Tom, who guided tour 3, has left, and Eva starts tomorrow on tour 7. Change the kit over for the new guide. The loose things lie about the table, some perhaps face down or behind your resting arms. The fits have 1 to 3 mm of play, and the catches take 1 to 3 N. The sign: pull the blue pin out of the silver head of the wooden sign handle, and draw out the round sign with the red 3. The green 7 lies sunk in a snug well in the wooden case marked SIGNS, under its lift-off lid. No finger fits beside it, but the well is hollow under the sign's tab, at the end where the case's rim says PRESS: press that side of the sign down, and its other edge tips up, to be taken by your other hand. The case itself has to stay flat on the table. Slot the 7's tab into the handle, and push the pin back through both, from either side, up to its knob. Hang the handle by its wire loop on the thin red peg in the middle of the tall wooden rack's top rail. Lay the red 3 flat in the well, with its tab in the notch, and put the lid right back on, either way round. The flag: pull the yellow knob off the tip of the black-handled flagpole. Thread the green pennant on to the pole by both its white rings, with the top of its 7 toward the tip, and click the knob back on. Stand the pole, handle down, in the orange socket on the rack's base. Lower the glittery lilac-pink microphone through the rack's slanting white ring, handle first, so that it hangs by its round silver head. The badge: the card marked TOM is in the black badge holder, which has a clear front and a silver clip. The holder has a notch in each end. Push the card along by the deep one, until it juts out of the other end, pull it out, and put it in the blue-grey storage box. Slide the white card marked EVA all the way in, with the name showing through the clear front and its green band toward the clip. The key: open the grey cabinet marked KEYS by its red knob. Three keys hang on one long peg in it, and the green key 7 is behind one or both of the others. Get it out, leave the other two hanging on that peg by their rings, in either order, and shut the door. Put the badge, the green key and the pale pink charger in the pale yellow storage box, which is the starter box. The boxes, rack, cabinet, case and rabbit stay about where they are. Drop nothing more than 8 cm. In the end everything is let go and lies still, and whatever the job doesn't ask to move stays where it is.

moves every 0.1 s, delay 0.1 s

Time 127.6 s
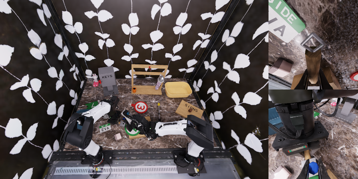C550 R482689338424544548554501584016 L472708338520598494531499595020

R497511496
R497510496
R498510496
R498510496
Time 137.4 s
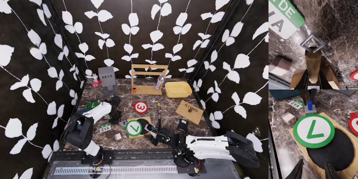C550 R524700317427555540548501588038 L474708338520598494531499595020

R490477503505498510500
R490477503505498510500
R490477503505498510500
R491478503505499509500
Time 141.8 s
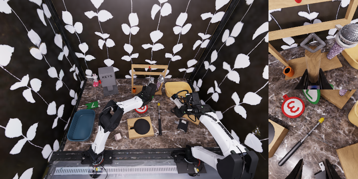C550 R573678352465582546580501560038 L532671408514533593598509482020

L504458535512499487490
L506461525511500489490
L506461515511500489490
L505460509511500490490
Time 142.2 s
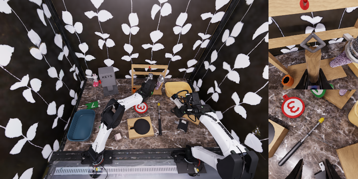C550 R573678352465582546580501560038 L532671415514532594598507483020

L505457508511500489490
L505456508511500489490
L506456507511499489490
L505459507511499490490
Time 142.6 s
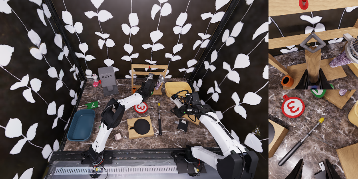C550 R573678352465582546580501560038 L532669415515531594598506483020

L503468505509499491490
L501478504507499493490
L500485502505499495490
L500488501504499497490
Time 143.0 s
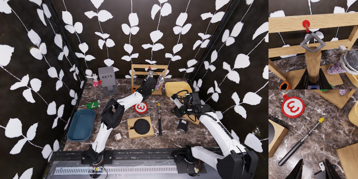C550 R573678352465582546580501560038 L533663417516524596599502483020

L499491501503499498490
L499495500
L499497500
hold
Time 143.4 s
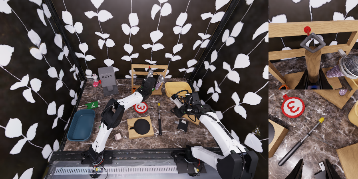C550 R573678353465582546580501560039 L533661417516521596599500484019

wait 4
L499501501
L499502503
L500503504
L500504506
L500504506
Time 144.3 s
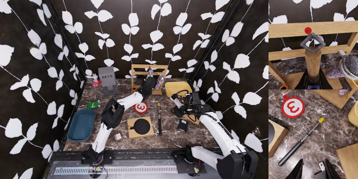C550 R573678353465582546580501560039 L533660417515521597599500484019

L500506505
L500509504
L501510503
L501510503
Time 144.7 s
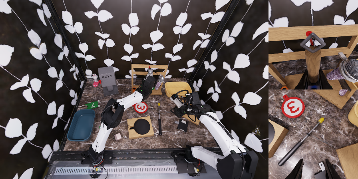C550 R573678353465582546580501560039 L533659418515520597599499485019

L501510503
L501510503
L502509503
L502506501
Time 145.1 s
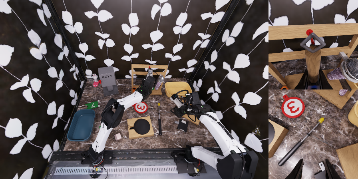C550 R573678353465582546580501560039 L533661419515521597599500485019

L502502500
hold
L500498499
L500498499
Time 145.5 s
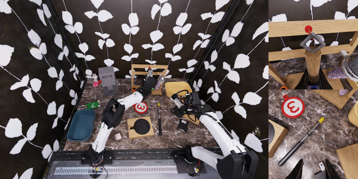C550 R573678353465582546580501560039 L533662419516521596599500484019

L500498499
hold
L500498500
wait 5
L500500501
L500500503
L500501505
L500503506
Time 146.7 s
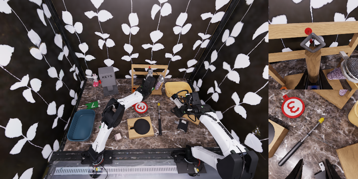C550 R573678353465582546580501560039 L533660419516520597599500484019

L499508508
L499512509
L499512510
L498513509
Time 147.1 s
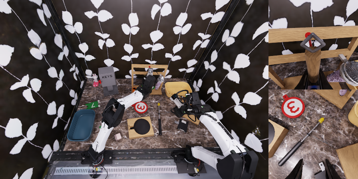C550 R573678353465582546580501560039 L534659421516519597599499484019

L498513508498500502490
L498514506497501502490
L498514505497500502490
L498514504497500502490
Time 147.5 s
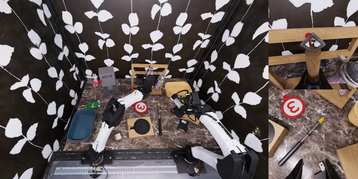C550 R573678353465582546580501560039 L534658422516519597599499484019

L498514504498500502490
L498514504
L498514504
L498513504
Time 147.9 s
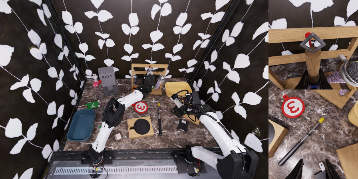C550 R573678353465582546580501560039 L533659422516520597599499484019

L498511502
L499502500
L501494496
L501494496
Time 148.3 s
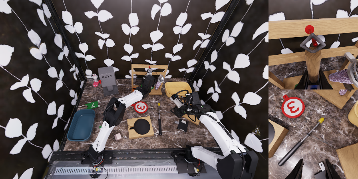C550 R573678353465582546580501560039 L533663424516522596599501483020

L501494496
L501494497
L499495498
L499495498
L498495498
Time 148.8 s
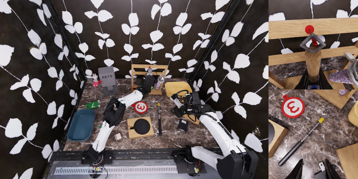C550 R573678353465582546580501560039 L533663424516522596599501483020

L498495499
L498495499
L498496499
L498495499
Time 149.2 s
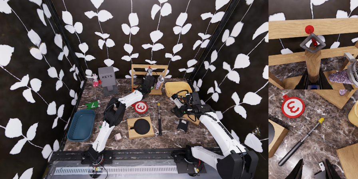C550 R573678353465582546580501560039 L533663423516522596599501484020

L498496499
L498496499
L499496499
L499497500
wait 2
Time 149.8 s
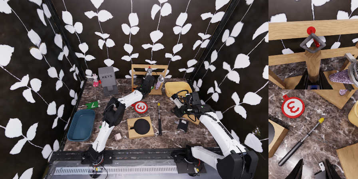C550 R573678353465582546580501560039 L532663423515522596599501484020

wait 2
L502499505
L503499511
L505499514
L508501517
L507507517
L505511515
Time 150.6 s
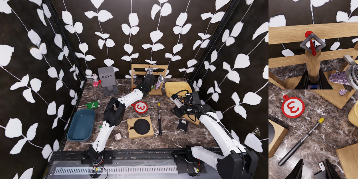C550 R573678353465582546580501560039 L533661425515524596599502484020

L505510512
L505510511
L505510511
L505510511
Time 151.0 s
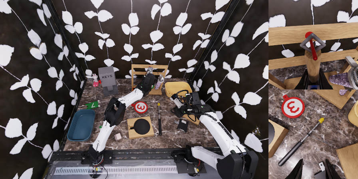C550 R573678353465582546580501560039 L533661425515523596599502484020

L505510511
L505509509
L504508504
L504504500
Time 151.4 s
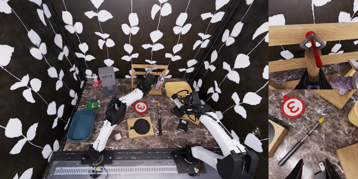C550 R573678353465582546580501560039 L533664428515522597599500485020

L504501499
L503499498
L502500498
hold
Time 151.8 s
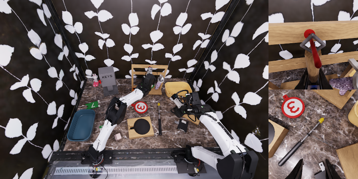C550 R573678353465582546580501560039 L534664428516521596599500484019

hold
hold
hold
L500501500499500501526
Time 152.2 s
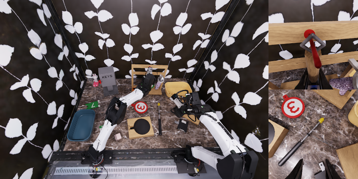C550 R573678353465582546580501560039 L534664428516521596599500484019

L499501500499500500526
L499502500499500501519
L499511498497500503500
L499514498496500503500
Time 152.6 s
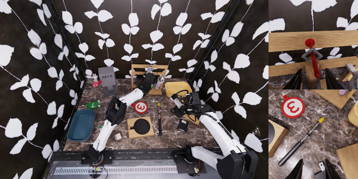C550 R573678353465582546580501560039 L534660429516517597599498484044

L499514498496500503500
L498514498496500503500
L499513498496500503500
L499511498497500502500
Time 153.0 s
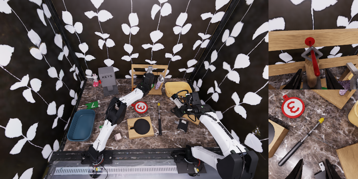C550 R573678353465582546580501560039 L534662429516519597599499484044

L499507499
L499504500
hold
L500498500
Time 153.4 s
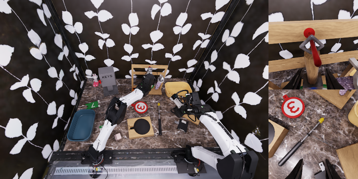C550 R573678353465582546580501560039 L534664428516522596599500484044

L500498500
hold
L500498500
hold
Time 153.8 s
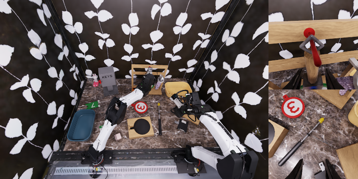C550 R573678353465582546580501560039 L534664428516522596599500484044

L500498500
L501498500
L500498500
L500498500
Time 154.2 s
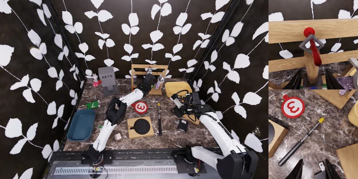C550 R573678353465582546580501560039 L534664428516522596599500484044

L500498500
L501497500
L500497500
L500497500
L500497500
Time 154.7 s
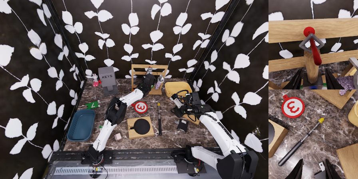C550 R573678353465582546580501560039 L534664428516521596599500484044

L500497500
L500498500
L500498500
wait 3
L497498482
L494498463
L490498449500501500500
L492489445502502499500
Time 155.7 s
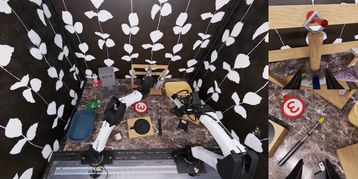C550 R573678353465582546580501560039 L531670419516527595598503483044

L493493455499511504500
L490505466495520511500
L498519469493538520500
L504530468492553527500
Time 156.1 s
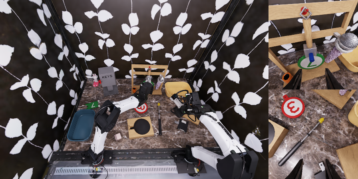C550 R573678353465582546580501560039 L529668405530531590594508467044

L494550461485556535500
L483566453479555541500
L473571446476551542500
L466569444474548540500
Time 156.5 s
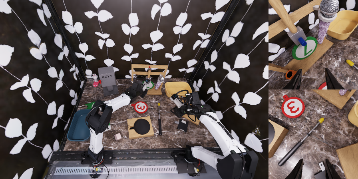C550 R573678353465582546580501560039 L522682398552558563562525426044

L464553449476545535500
L464545455478544532500
L462548457477543532500
L460552456475542532500
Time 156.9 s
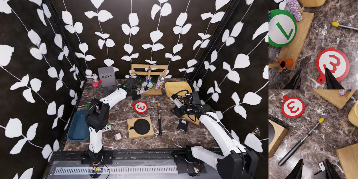C550 R573678353465582546580501560039 L512690390548582533521525406044

L459549456473542532500
L459542456473542530500
L467538467476537526500
L473536476479532523500
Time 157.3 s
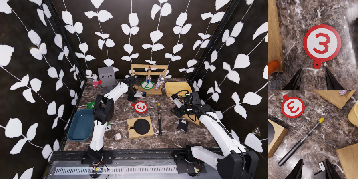C550 R573678353465582546580501560039 L504700386531595504481511402044

L484529490487517515500
L492521500494504508500
L493514496495499504500
L495509495496498503500
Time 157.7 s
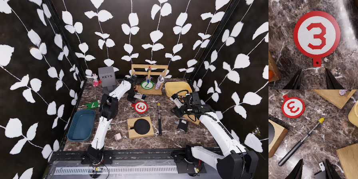C550 R573678353465582546580501560039 L503705388523597498469505405044

L495509493495499503500
L494510491494499503500
L494510490494499503500
L494510490493499503500
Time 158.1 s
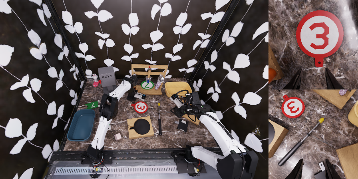C550 R573678353465582546580501560039 L503705389523597500470507405044

L494510490493500503500
L495509491494500503500
L496507493496500502500
L498504497
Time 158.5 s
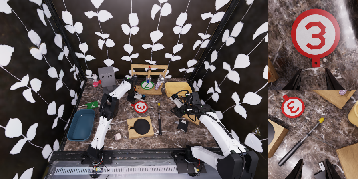C550 R573678353465582546580501560039 L502707386521598495470501405044

hold
hold
L495511501500499500500
L492522502500498500500
L494526503
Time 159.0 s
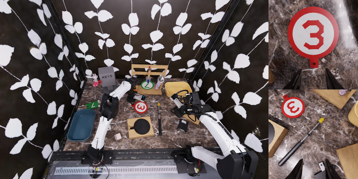C550 R573678353465582546580501560039 L500711385519598492471498404044

L499522507503498498500
L505514509505499498500
L506511507504500498500
L505505506504500498500
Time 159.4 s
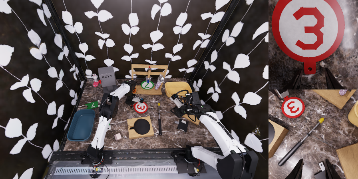C550 R573678353465582546580501560039 L499717385519598492473498404044

L504503505503501499500
L504502503
L504500504
L504500504
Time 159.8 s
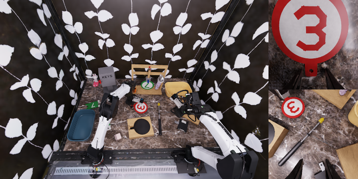C550 R573678353465582546580501560039 L499717385520598493473498404044

L504500504
L504500503
L503500503
L501500502
hold
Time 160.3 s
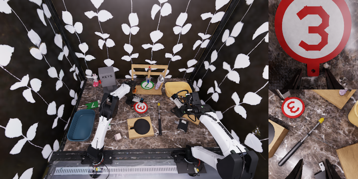C550 R573678353465582546580501560039 L499717386520598494473500404044

hold
hold
L500500500500500500467
L500500500500500500467
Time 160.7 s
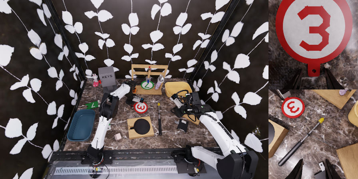C550 R573678353465582546580501560039 L499717386520598495473500404030

L500500500500500500482
L500500500500500500489
L500500500500500500489
L500500500500500500489
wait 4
L498482495498500501490
L496463491496500502490
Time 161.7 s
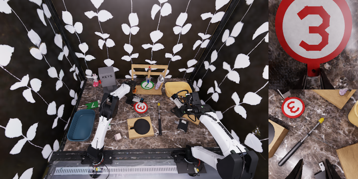C550 R573678353465582546580501560039 L499717386520598494473500404024

L494446484494499503490
L492437477492499503490
L491435460492495505490
L491432448492491507490
